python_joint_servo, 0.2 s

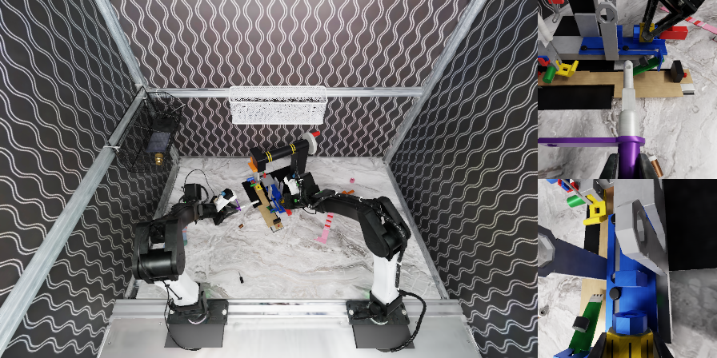R joints 31 116 74 -7 -16 19, 415 0 72, 40 56 -72, 40 -82 -42, 30. L joints 6 95 49 -16 54 57, 354 209 106, 38 -76 -53, -90 -43 -2, 16. Camera -125 62 900, 63 0 -78, 0 -100 0
right.servo_j([0.544, 2.020, 1.297, -0.130, -0.277, 0.339])
right.gripper.move(0.030)
left.servo_j([0.113, 1.654, 0.862, -0.281, 0.935, 1.001])
left.gripper.move(0.016)

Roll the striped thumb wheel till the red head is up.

right.servo_j([0.585, 2.016, 1.319, -0.199, -0.111, 0.279])
right.gripper.move(0.024)
left.gripper.move(0.000)
